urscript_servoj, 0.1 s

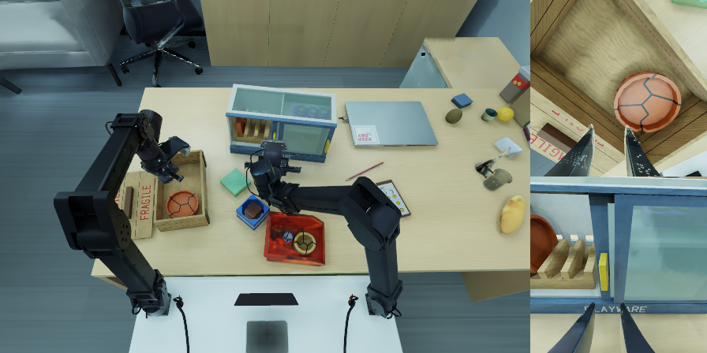R joints 48 116 67 25 54 19, 437 -20 116, 95 -13 -27, -13 -99 2, 23. L joints 1 98 86 -73 1 36, 331 309 125, 5 -4 -100, -58 -82 0, 27. Camera -113 30 866, 52 -2 -85, 0 -100 2
servoj([0.8352, 2.0273, 1.1761, 0.4332, 0.9359, 0.3357]) # right
rq_move(187) # right
servoj([0.0145, 1.7023, 1.4992, -1.2760, 0.0176, 0.6350]) # left
rq_move(176) # left

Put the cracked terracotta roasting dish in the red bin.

rq_move(190) # right
servoj([-0.0345, 1.6865, 1.3971, -1.2354, -0.0229, 0.8101]) # left
rq_move(177) # left
